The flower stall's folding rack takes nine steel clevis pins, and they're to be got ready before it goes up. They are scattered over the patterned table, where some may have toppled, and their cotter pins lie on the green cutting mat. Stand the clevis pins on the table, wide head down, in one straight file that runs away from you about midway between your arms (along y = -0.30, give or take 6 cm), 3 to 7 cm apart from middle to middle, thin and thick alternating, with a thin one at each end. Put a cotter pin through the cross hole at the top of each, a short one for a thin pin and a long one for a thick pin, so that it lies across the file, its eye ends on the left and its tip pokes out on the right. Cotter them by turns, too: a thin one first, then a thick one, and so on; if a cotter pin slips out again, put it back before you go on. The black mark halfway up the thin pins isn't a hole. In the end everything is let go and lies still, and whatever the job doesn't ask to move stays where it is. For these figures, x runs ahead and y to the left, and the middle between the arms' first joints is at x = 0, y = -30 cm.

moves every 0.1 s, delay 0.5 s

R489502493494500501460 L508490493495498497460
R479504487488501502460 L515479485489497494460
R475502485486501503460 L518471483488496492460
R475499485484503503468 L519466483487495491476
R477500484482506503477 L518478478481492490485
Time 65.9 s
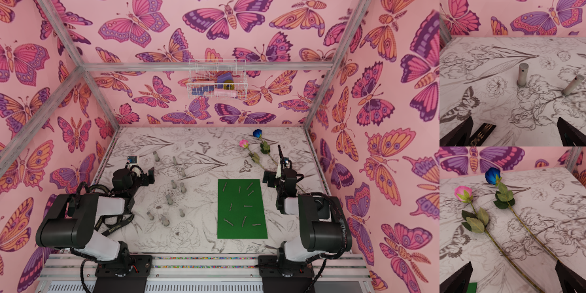C551 R564702379504547588600505492092 L408698381503539592600500496092

R479503483482506502493 L516490475478492491500
R477505479479507502500 L517492470476491490500
R476506475477507502500 L517493467475489490500
R481503480482507501500 L513497472480491492500
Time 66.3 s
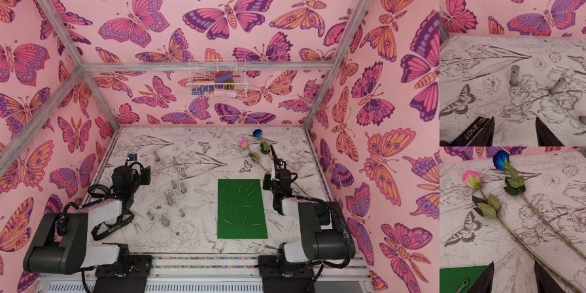C551 R556704375501558582600507494029 L413687378505543590600494497033

R480504477481507501500 L513500470480489492500
R479508473477508500500 L514503467478488492500
R482506478481506500500 L512501474483489494500
R479506477480506500500 L515500474483489494500
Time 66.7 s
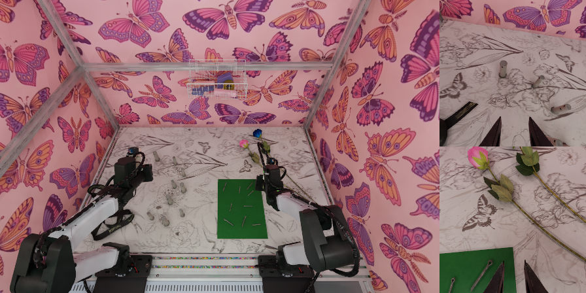C551 R546706370500573569599508492022 L421682372506559580599485504030

R479507472477507500500 L514505471480487494500
R482506477481506499500 L511505475482489496500
R477505475479506500500 L514502474482487496500
R476506470477506500500 L514503470480485496500
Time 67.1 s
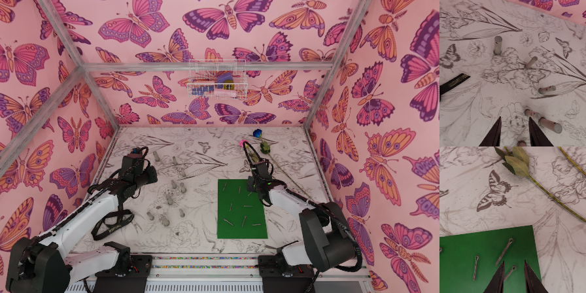C551 R536706365499584555599509488022 L428680365506572569597479513030

R479505474480505500500 L512502474483488497500
R476504472478505500500 L512503472482487497500
R475504468476506499500 L513505468480485497500
R479503473479505499500 L511504473482488498500
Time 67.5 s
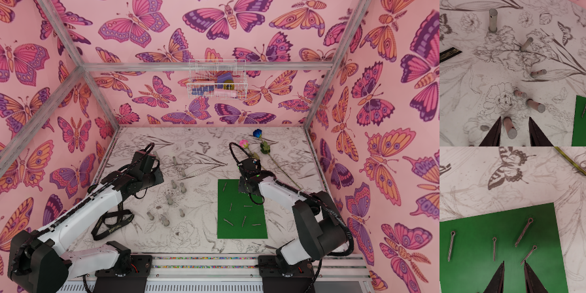C551 R529708359501592540598507483022 L433681358505582557594476525030

R479507471479504499500 L516510469480487498500
R482511469478505499500 L516516465478485498500
R487509475482504498500 L512513471482488499500
R492511481488502498500 L514519470482489499500
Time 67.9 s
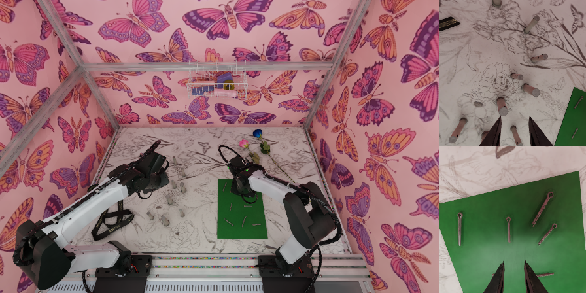C551 R520709354500598522598505479022 L439682352504590544590478538030

R501510486492502498500 L512521472483488499500
R503512490495502498500 L513523473482488499500
R503511491495501498500 L509518477486491500500
R504509491495500497500 L506515479487491501500
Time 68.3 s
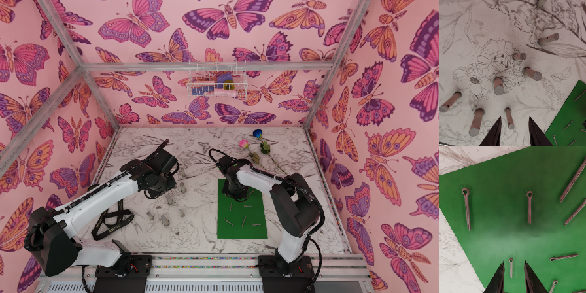C551 R512713349500600505597502475022 L446686345502596529585483550030

R505506491496500497500 L505513480488492501500
R505505491496500497500 L505515480488493502500
R505504491496500497500 L504514481489494502500
R505504490496500497500 L502512482490495502500
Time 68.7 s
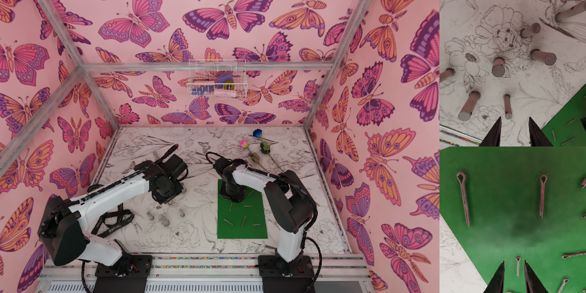C551 R511715348499600502596502474022 L451692340502599517579488560030

R505504490496500497500 L501511484491496502500
R505503491496500497500 L500511484491496503500
R504502494497500498500 L500511484491497503500
R502501497 L499511483491497503500
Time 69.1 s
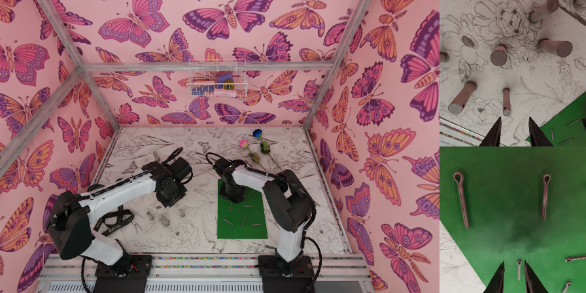C551 R510716348499600502596502474022 L454696338503599511575491565030

L498509484491497503500
L496507486492498503500
L494506487493498504500
L494505487494499504500
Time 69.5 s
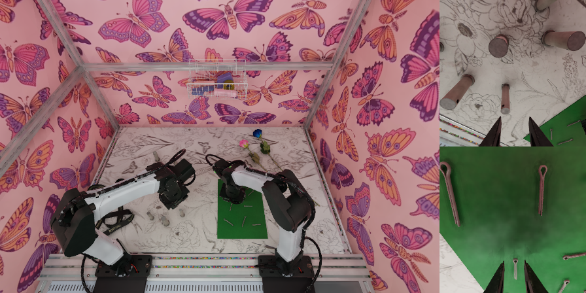C551 R511717346501600499596499474022 L456698336503600507573493568030

L494505488494499504500
L493505488494499504500
L493504489494500504500
L493502490496500503500
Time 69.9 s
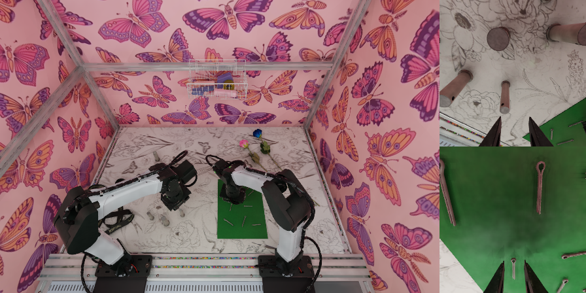C551 R512717346501600499596499474022 L457699335504600505572494569030

L495501493497500502500
L497501496
L499500498
hold
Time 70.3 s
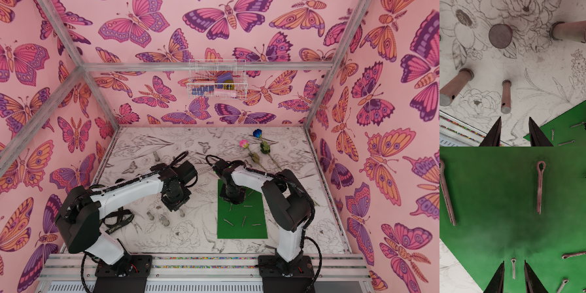C551 R512717346501600499596499474022 L457700334502600502572497570030

hold
hold
R500503500 L502508500501492500500
R500506500500499501500 L504517499501485500500
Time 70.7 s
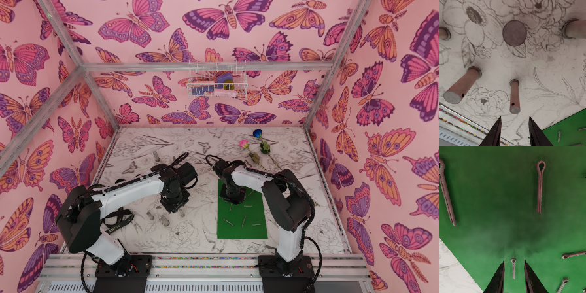C551 R511717346501600499596499474022 L455700332500600500572500570030

R500506500 L504521501501486500500
R500504500 L505521505502490499500
R500502501 L505515507502494499500
R500501502 L502514504501497500500
L500510502
L503502506
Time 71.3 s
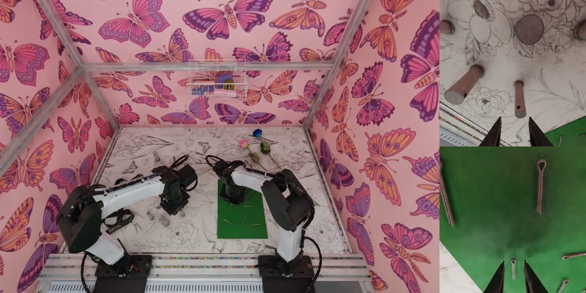C551 R512718345501600498596498474022 L455703330499600498565502576030

R500503501 L504500506503500498500
R500505500 L503500505
R500507500 L502500504
R500508501 L501500503
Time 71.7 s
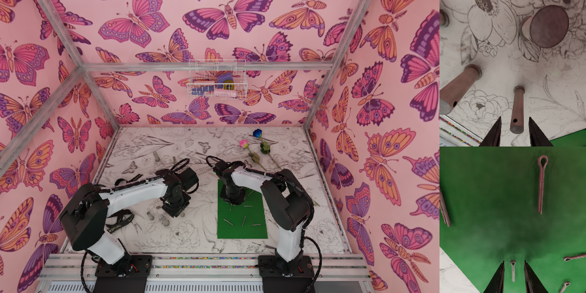C551 R511718345501600498596499474022 L455707330499600498562502578030

R500505501 L500500502
R499505501
R499505501
R500505501
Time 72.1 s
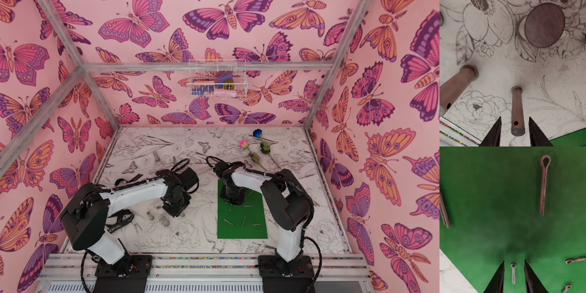C551 R512719345501600498597499474022 L456707331500600499562500579030

R500505501501499500479 L499499501500500501470
R500505501501499500479 L499499501500500500470
R501505500500499499493 L500499500500500500488
R502505500 L500499500500500500487
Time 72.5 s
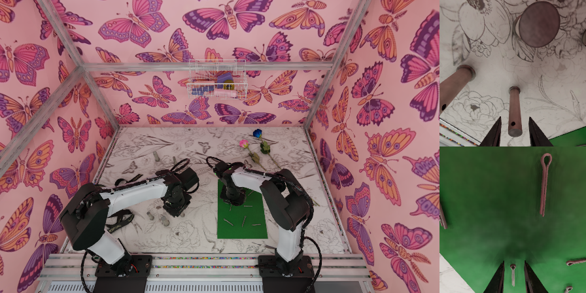C551 R512719345501600498597499474022 L456707332501600500562500579030

R502505500 L500499500500500500487
R502505500
R501487500 L500476500
R501470500500499500497 L500454499
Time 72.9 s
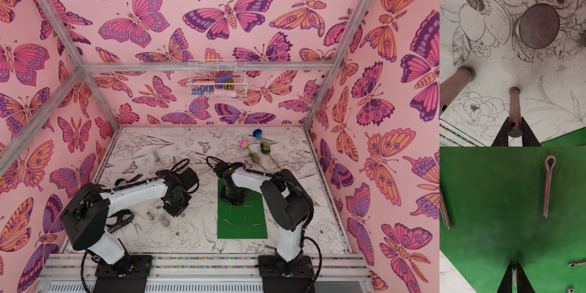C551 R511719345500600499597500475005 L456707332500600500562500579014

R498455504501497505497 L502434501502502499490
R492441509504495511497 L503425501503504497490
R488434512506493516497 L504443500505509496490
R487433512507492518497 L506463500507514495490
R490450508505493513497 L504483498505513497490
R489457506504492514497 L510489503508516495490
